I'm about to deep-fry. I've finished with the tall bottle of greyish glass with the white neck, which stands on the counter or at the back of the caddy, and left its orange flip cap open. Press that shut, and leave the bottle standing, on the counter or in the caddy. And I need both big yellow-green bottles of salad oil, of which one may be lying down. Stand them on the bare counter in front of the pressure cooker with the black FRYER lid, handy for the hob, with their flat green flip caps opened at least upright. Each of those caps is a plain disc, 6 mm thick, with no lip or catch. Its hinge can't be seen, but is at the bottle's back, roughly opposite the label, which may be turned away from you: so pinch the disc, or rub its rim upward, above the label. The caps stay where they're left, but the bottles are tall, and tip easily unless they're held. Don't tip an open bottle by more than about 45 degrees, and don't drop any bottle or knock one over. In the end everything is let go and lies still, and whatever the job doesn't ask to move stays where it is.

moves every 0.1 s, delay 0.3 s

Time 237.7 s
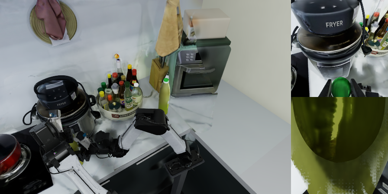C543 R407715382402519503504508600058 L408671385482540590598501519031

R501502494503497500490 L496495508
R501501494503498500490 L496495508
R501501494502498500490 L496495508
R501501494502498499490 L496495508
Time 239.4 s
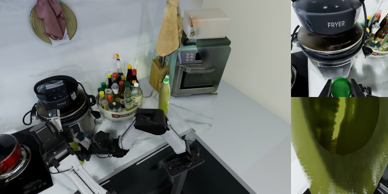C543 R407715382402519504505503600058 L407671385481540590598499521031

R500500499495499500490 L504501494501504502500
R500500501494500500490 L504499499494505501500
R500500504494500500490 L504498504488505500500
R500500504494501500490 L502497505482505499500
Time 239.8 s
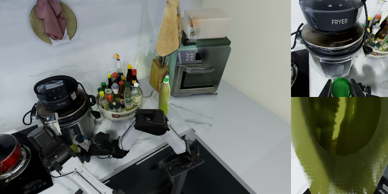C543 R407715380402519502502499600058 L407671381480539590597498523031

R500500504495501500490 L502496504479505498500
R500500504496500500490 L502496502478504498500
R500500503497500500490 L502496502478504499500
R500500503 L502496501480504499500
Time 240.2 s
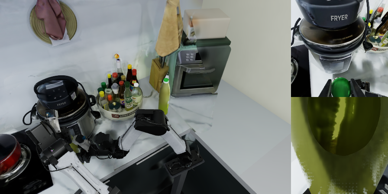C543 R407715380402519502502501600058 L407671382482550585597497522031

R500500502 L502496500481503500500
L502498499487503501500
L502498498492503502500
L502498496496503502500
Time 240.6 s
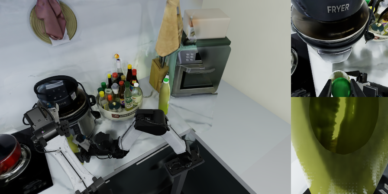C543 R407715380402519502503502600058 L407671384487569571598497522031

R500501502 L502498497497504502500
R500501504 L502498499498504502500
R500501504 L502498499498505502500
R501501504 L502498499499504502500
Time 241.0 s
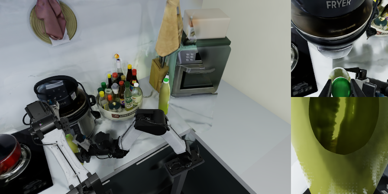C543 R407715379402519500501503600058 L407671384487575565597497523031

R500501504 L502498500500504502500
R500501504 L502498500500503502500
R500501504 L501498500500503502500
R500501504 L501498500
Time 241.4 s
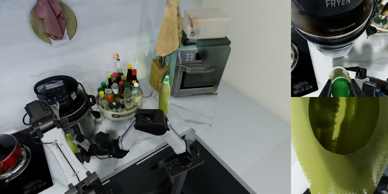C543 R407715379402519500500503600058 L407671383488576564598498522031

R500501504 L501498500
R500501504 L501498500
R500501504 L501498501
R500501504 L500498501
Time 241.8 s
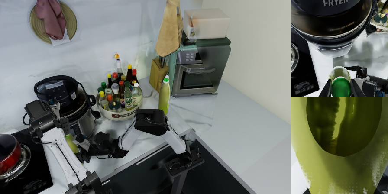C543 R407715379402519499500503600058 L407671383488576564598499520031

R500501504 L500498501494499499500
R500501504 L500498502488499497500
R500501504 L499498503482499496500
R500501504 L499499502480498496500
